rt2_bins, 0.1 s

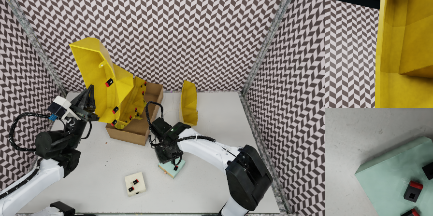R 240 -71 107, 13 13 -98, 40 -91 -7, 28. L 298 165 468, 66 -39 65, -45 -89 -8, 3. Camera -117 -60 870, 64 1 -77, 0 -100 0

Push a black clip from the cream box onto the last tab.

0 124 133 128 126 127 142 181 128 128 128 128 128 128 255
